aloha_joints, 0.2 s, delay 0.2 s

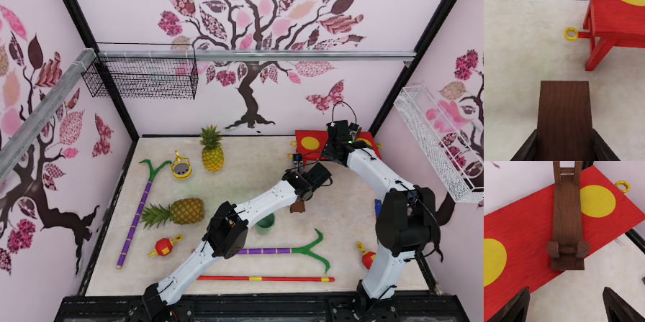R joints 7 108 89 -35 28 32, 491 -319 175, 59 -40 -71, -55 -83 1, 74. L joints -55 149 143 -51 -33 -46, 420 -146 95, 70 -6 -71, -2 -100 6, 48. Camera -118 65 880, 63 -1 -77, -1 -100 0
[-0.957, 2.604, 2.488, -0.896, -0.577, -0.808, 0.52, 0.122, 1.881, 1.561, -0.612, 0.483, 0.559, 0.81]

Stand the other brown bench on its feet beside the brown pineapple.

[-0.956, 2.606, 2.394, -0.831, -0.626, -0.783, 0.40, 0.117, 1.885, 1.573, -0.616, 0.482, 0.564, 0.81]
